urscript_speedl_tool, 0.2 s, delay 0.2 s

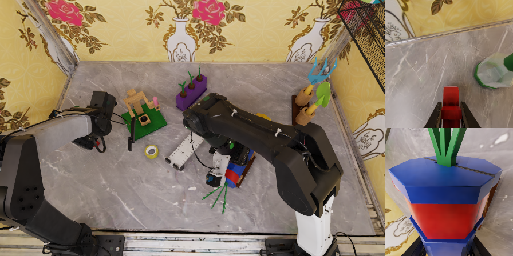R 128 629 238, 49 86 -10, -73 48 49, 48. L -398 652 339, -69 69 21, 27 -3 96, 22. Camera 726, -2 87 49, 100 2 0

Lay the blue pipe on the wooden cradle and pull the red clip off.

speedl(in_tool([0.006, 0.008, 0.020, 0.08, 0.01, -0.03]), a=5) # right
rq_move(243) # right
speedl(in_tool([0.001, -0.004, 0.001, 0.01, 0.01, 0.01]), a=5) # left
rq_move(224) # left
